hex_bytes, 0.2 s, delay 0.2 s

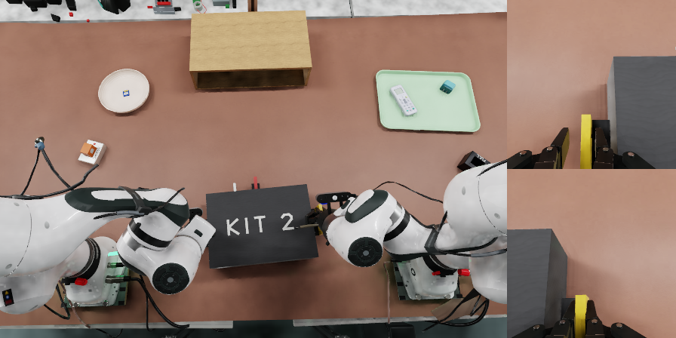R 211 967 191, -5 90 43, 99 0 11, 12. L -184 949 142, -5 90 44, 100 1 10, 31. Camera 1048, 0 94 33, 100 0 0

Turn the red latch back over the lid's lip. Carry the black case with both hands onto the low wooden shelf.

800800800800800800FF68057FE842800800800AA3
